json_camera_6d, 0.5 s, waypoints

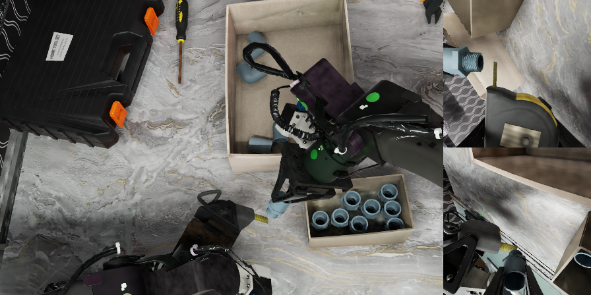R 95 72 757, -47 54 69, 86 11 50, 23. L -3 119 780, 38 -43 82, -39 73 56, 68. Camera 868, -15 -36 -92
{"right": {"position": [0.095, 0.072, 0.757], "rotation": [-0.197, -0.833, 0.517, 0.860, 0.107, 0.500], "gripper": 0.023}, "left": {"position": [-0.003, 0.119, 0.780], "rotation": [0.841, 0.529, -0.113, -0.386, 0.734, 0.559], "gripper": 0.068}}

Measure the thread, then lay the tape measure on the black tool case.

{"right": {"position": [0.114, 0.063, 0.751], "rotation": [-0.135, -0.903, 0.409, 0.910, 0.050, 0.411], "gripper": 0.013}, "left": {"position": [-0.106, 0.048, 0.804], "rotation": [0.950, -0.269, -0.160, 0.313, 0.827, 0.467], "gripper": 0.048}}
